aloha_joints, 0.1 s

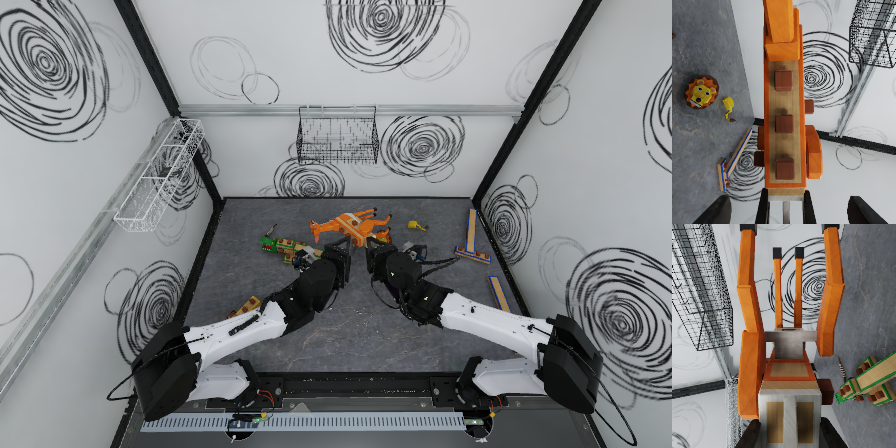R joints 50 76 46 15 29 101, 326 -38 246, 91 34 -22, -23 -2 -97, 30. L joints -52 72 43 17 -26 -102, 304 30 252, 88 -43 -19, 22 1 98, 64. Camera -126 65 886, 64 -1 -77, 0 -100 1
[-0.915, 1.264, 0.746, 0.296, -0.453, -1.784, 0.70, 0.871, 1.324, 0.811, 0.256, 0.510, 1.763, 0.33]

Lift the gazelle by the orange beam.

[-0.886, 1.336, 0.775, 0.337, -0.422, -1.791, 0.70, 0.870, 1.324, 0.810, 0.253, 0.506, 1.762, 0.20]
